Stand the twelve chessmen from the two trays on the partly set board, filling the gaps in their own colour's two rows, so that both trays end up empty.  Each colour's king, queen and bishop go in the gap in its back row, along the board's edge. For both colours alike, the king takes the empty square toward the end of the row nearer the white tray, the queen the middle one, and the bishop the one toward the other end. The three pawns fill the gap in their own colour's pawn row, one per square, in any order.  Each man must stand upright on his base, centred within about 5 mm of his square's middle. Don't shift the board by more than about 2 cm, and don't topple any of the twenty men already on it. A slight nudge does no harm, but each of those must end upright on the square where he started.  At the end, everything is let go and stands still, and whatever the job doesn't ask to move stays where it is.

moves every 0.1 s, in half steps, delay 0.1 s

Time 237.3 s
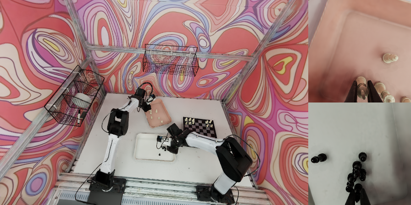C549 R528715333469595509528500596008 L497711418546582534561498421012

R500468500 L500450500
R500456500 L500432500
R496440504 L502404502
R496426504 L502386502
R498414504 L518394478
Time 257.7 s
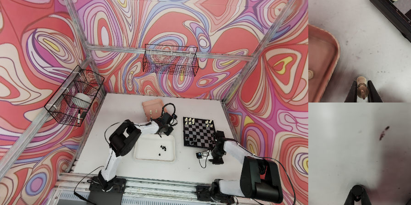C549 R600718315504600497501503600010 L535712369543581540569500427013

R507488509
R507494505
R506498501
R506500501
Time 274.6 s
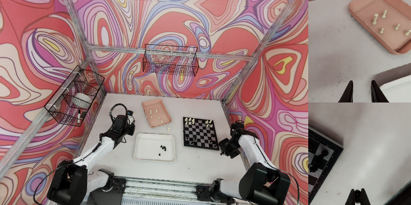C549 R612697319507600502546498411008 L468687365524565572595500469022

R542476536524458460500
R540482540524460460500
R540482546528460459500
R541480552531460461500
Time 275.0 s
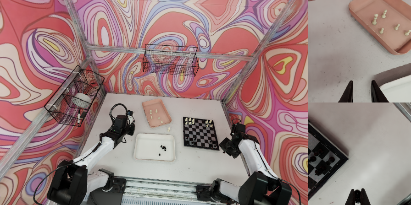C549 R616697321519597513561499421008 L468687365524565572595500469022

R541476556535460461500
R544474558537460462500
R544472560539460462500
R542468562541462464500
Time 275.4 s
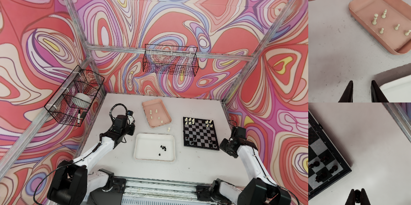C549 R619699325526593528575499434008 L468687365524565572595500469022

R538466567543460468500
R537462569545458468500
R537458571549458469500
R535454571551458469500
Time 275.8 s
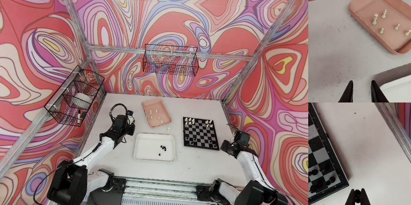C549 R623701329528586543585499447008 L468687365524565572595500469022

R533450573554458471500
R533446575554456471500
R531446575554456471500
R529448572554456473500
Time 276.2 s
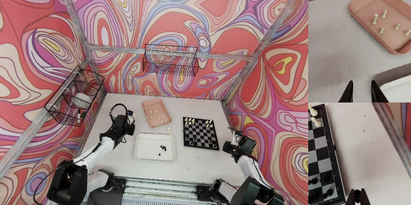C549 R627701334524575561592503461008 L468687365524565572595500469022

R524450568554456473500
R524448568556456473500
R522466562552460475500
R519482556548464475500
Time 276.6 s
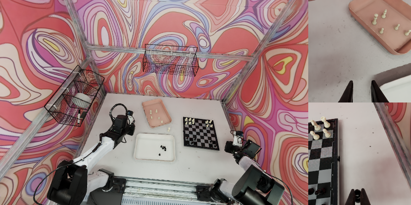C549 R630703340514563576597507477008 L468687365524565572595500469022

R514490545538472476500
R512486539534480475500
R513466535530486473500
R515468529526492476500
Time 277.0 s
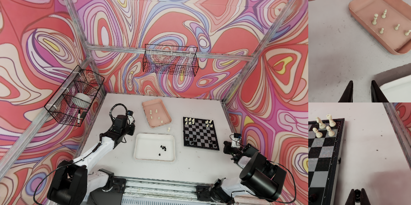C549 R630710343506556583599508487008 L468687365524565572595500469022

R517474527522494478500
R514484521518494482500
R512484519517496484500
R514480519516496482500
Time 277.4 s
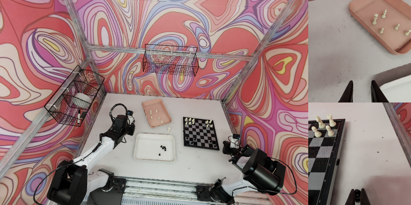C549 R631712344506553585599506489008 L468687365524565572595500469022

R514480519516496482500
R514478519515496485500
R512478517515496485500
R512478517515496485500
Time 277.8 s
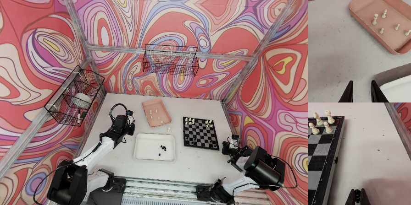C549 R631714345506552585599506489008 L468687365524565572595500469022

R512478517515496485500
R512476517513496485500
R512470517513496485500
R511470515513496485500
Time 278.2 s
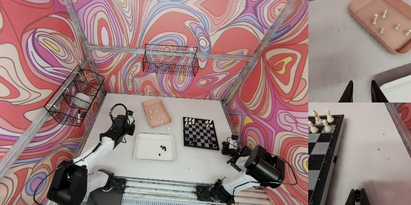C549 R631715345506552585599505489008 L468687365524565572595500469022

R511470515513496487500
R511470515513498487500
R511472515511498489500
R509478511509498491500
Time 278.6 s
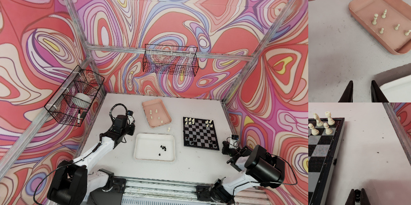C549 R632714346507550587599503490008 L468687365524565572595500469022

R505484508505498493500
R505488506504500496500
R502492504
R502494504
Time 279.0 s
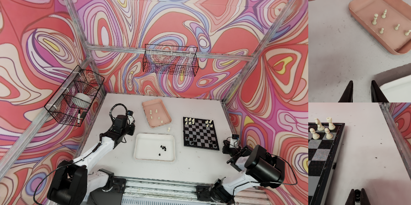C549 R632712346508547588600500491008 L468687365524565572595500469022

R502496502
R502496502
R502496502
hold
hold
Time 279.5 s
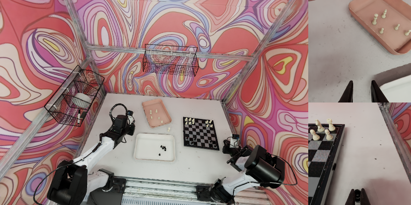C549 R633712347508546588600500491008 L468687365524565572595500469022

hold
R504502500
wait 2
R502506500
R502510500
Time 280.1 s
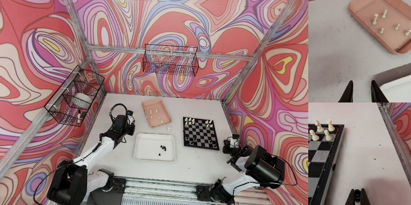C549 R633712347509546588600499491008 L468687365524565572595500469022

R500514500
R500518500
R498520498
R498518498
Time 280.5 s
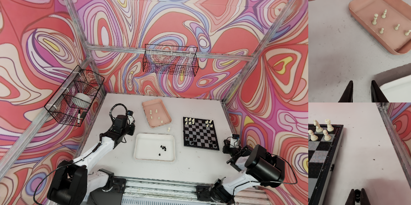C549 R633712347509546588600499490008 L468687365524565572595500469022

R498516498
R498518496
R498520496
R496520496
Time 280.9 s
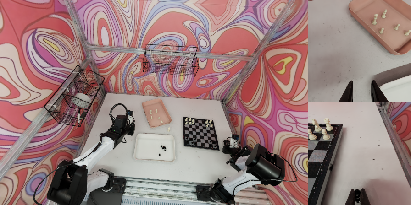C549 R634713347509545589600498490008 L468687365524565572595500469022

R496518496
R496518496
R495518494
R493520495
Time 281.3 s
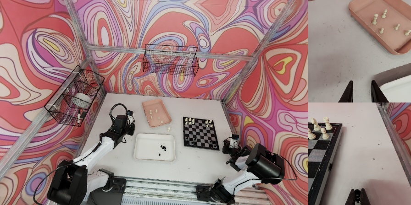C549 R634713347509545589600498490008 L468687365524565572595500469022

R493520495
R493520495
R493520495
R493518495
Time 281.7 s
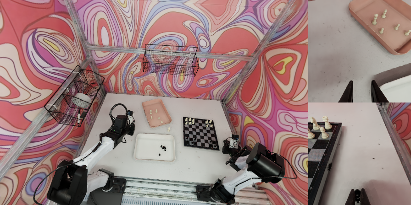C549 R634714347510545589600498490008 L468687365524565572595500469022

R493516495
R493516495
R493516495
R493514495
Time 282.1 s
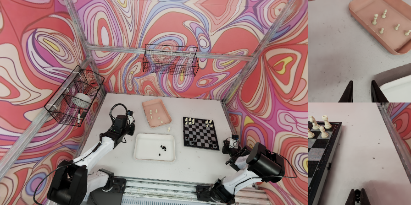C549 R634715347509545589600498490008 L468687365524565572595500469022

R493510495
R494506497
R496506496
R498506496
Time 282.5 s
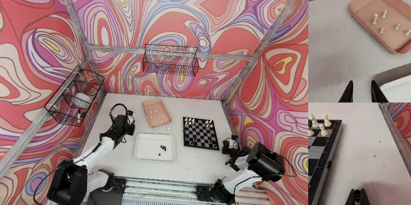C549 R633715347509546588600499490008 L468687365524565572595500469022

R498506496
R496506496
R496506496
R496504496
R496506498
R496504498
R496504498
R498504496
R498504496
R498504496
R496504498
R496504498
R496504498
R496504498
R496504498
R496504498498498502515
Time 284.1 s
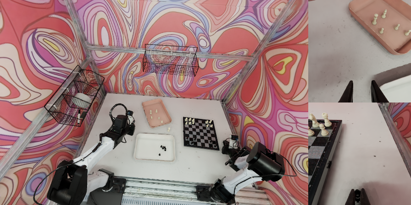C549 R633715347509546589600499490008 L468687365524565572595500469022

R498504496498500502515
R500500500500498500510
R507486509507498493500
R507486509505498493500
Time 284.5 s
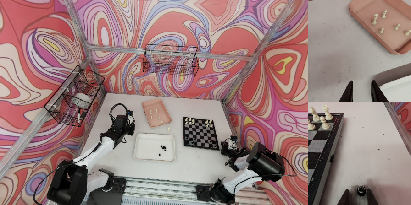C549 R632718346507549587600502490023 L468687365524565572595500469022

R507486509505498493500
R509486509505500493500
R509486507505500493500
R509474507505500493500
R509464507506500495500
R507450507506500495500
R505444506
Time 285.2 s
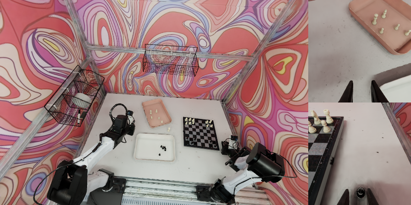C549 R632715346508547588600501490023 L468687365524565572595500469022

R498432504500498500500
R492424503
R463422507488494505500
R433430510479490508500
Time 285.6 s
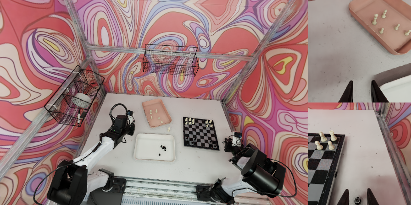C549 R633702348509543590600497491023 L468687365524565572595500469022

R409466512471488509500
R410498506465490509500
R418522500461496510500
R426524499463498507500
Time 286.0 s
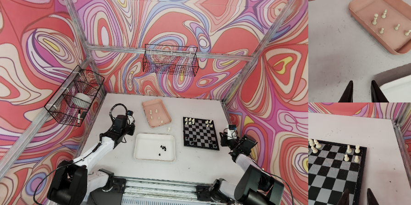C549 R618693352498550587600497504023 L468687365524565572595500469022

R428510505468498503500
R430502508472498499500
R460500506480504498500
R460498506480504496500
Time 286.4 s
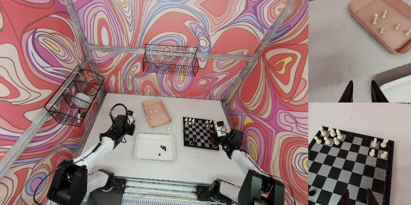C549 R602695354489562578599500514023 L468687365524565572595500469022

R455498508480504496500
R435494516477498494500
R457498510484502496500
R461504508480504496500
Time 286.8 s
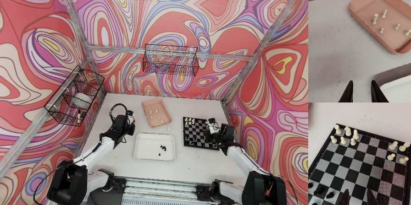C549 R591695356485568572598499521023 L468687365524565572595500469022

R455506508479502494500
R435500518477498494500
R455498512483500494500
R459500510483502494500
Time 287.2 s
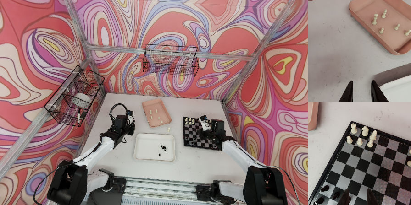C549 R581695358482575564596500527023 L468687365524565572595500469022

R455502508481502492500
R437500516477498490500
R453498510483500492500
R459500510483500492500
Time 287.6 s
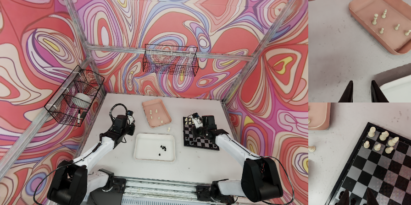C549 R570695360480580557594500533023 L468687365524565572595500469022

R454504506481500490500
R435502514479496488500
R450500507483498492500
R456502504483498490500
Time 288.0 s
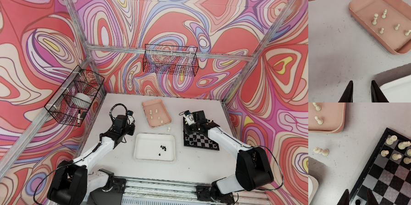C549 R559695363479584549592500539023 L468687365524565572595500469022

R454504504481498488500
R437504514479496486500
R452502504483496488500
R458510500483498488500
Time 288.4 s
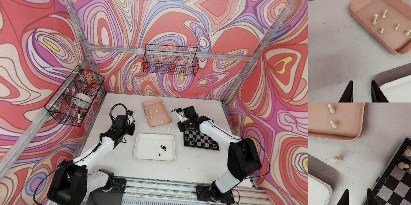C549 R548695366479588542590501544023 L468687365524565572595500469022

R466516497483498486500
R460518504483498486500
R466514499485498487500
R479516494487500487500
